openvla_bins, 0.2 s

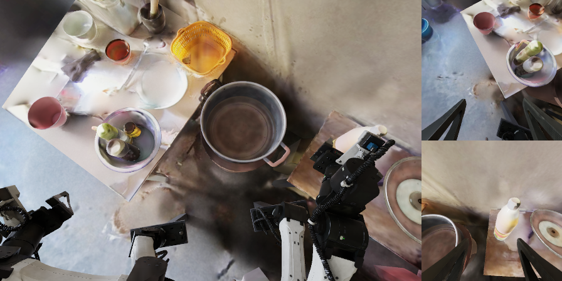R 352 24 539, 54 -57 62, 82 51 -25, 80. L -432 171 545, -27 -36 89, 87 -50 6, 93. Camera 826, -5 -23 -97

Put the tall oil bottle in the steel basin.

159 127 127 131 135 154 213 128 128 128 128 128 128 255
